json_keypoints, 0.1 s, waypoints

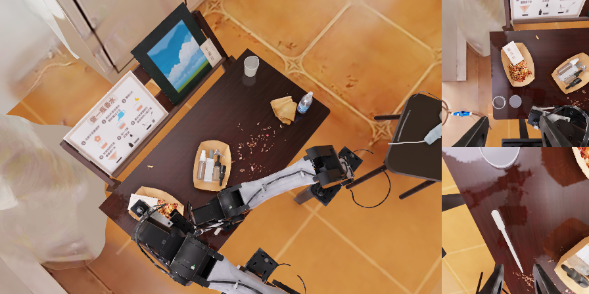R 197 134 84, 7 7 -99, 96 -26 5, 36. L 269 270 302, 46 -1 -89, -1 -100 0, 59. Camera 128 215 1230, 18 -20 -96, -75 -67 0
{"right": {"points": [188.1, 124.9, 203.5, 170.2, 140.9, 82.7, 223.9, 126.6, 85.6]}, "left": {"points": [214.1, 271.4, 409.1, 268.4, 230.6, 302.5, 269.6, 310.0, 302.3]}}

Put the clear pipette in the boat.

{"right": {"points": [178.1, 143.4, 212.1, 159.7, 162.7, 91.8, 215.4, 158.0, 95.6]}, "left": {"points": [214.2, 270.0, 409.1, 268.8, 229.6, 302.4, 269.9, 309.5, 302.6]}}
